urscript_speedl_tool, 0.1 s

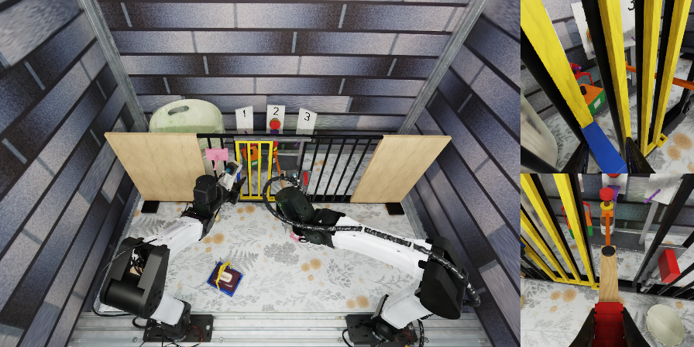R 94 670 473, -12 48 87, 99 0 13, 23. L -65 682 552, 51 20 84, 82 18 -54, 34. Camera 886, 1 77 64, 100 -1 0

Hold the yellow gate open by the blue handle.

speedl(in_tool([-0.004, 0.011, 0.012, 0.00, -0.02, 0.04]), a=5) # right
rq_move(255) # right
speedl(in_tool([0.000, 0.000, 0.000, 0.03, -0.01, -0.01]), a=5) # left
rq_move(168) # left
